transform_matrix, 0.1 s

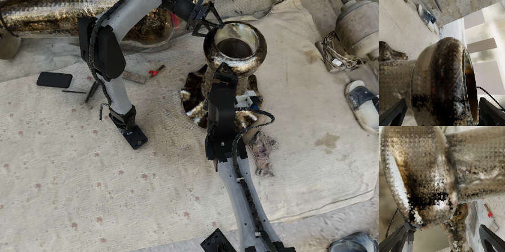R 295 133 304, 67 70 -24, -26 -8 -96, 93. L 394 265 325, 43 -84 -34, -17 -44 88, 93. Camera 2 -93 841, 23 28 -93, 78 -62 0
right matrix: 0.694 -0.264 0.670 0.295 -0.708 -0.079 0.702 0.133 -0.133 -0.961 -0.241 0.304; gripper: 0.093
left matrix: 0.887 -0.166 0.432 0.394 0.324 -0.445 -0.835 0.265 0.331 0.880 -0.340 0.325; gripper: 0.093

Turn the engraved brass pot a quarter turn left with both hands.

right matrix: 0.711 -0.264 0.651 0.312 -0.691 -0.091 0.718 0.153 -0.130 -0.960 -0.248 0.302
left matrix: 0.879 -0.165 0.448 0.417 0.332 -0.463 -0.822 0.247 0.343 0.871 -0.352 0.316
